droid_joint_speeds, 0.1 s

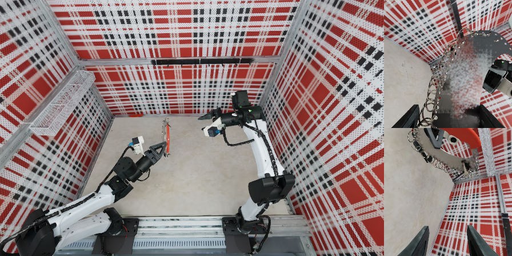R joints 8 94 109 -67 -59 -116, 339 -112 373, 19 89 -41, 46 29 84, 49. L joints -40 58 28 33 0 -62, 278 71 289, 76 -64 6, -34 -32 88, 71. Camera -121 -71 894, 64 1 -77, 0 -100 -2

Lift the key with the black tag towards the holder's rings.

[0.01, -0.03, -0.03, 0.02, 0.01, 0.01, 0.46, 0.54, -0.15, 0.40, -0.74, 0.41, 0.48, 0.57]
